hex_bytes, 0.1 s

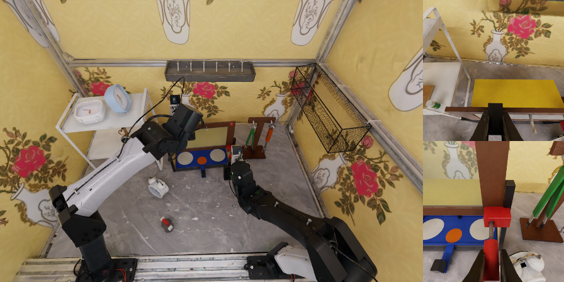R 93 636 434, -12 35 93, 99 0 13, 16. L -111 462 468, -11 50 86, 99 0 12, 16. Camera 801, 1 76 65, 100 -1 0

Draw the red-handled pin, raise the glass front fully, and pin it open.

81E8018367FE809803E237DF7FF80E8057DE809DEE
